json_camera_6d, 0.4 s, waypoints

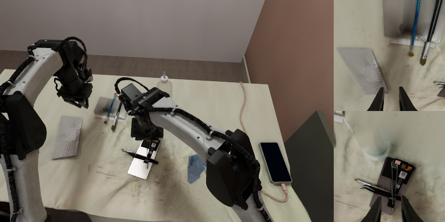R -71 92 719, -11 45 89, 99 4 10, 28. L -313 -22 756, 1 61 79, 99 9 -8, 22. Camera 716, 0 -60 -80
{"right": {"position": [-0.071, 0.092, 0.719], "rotation": [-0.009, -0.892, 0.452, 0.994, 0.042, 0.102], "gripper": 0.028}, "left": {"position": [-0.313, -0.022, 0.756], "rotation": [0.118, -0.788, 0.604, 0.993, 0.089, -0.077], "gripper": 0.022}}

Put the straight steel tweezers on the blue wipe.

{"right": {"position": [-0.074, 0.126, 0.744], "rotation": [-0.005, -0.839, 0.544, 0.999, 0.018, 0.036], "gripper": 0.028}, "left": {"position": [-0.315, -0.019, 0.755], "rotation": [0.115, -0.778, 0.617, 0.993, 0.091, -0.071], "gripper": 0.023}}
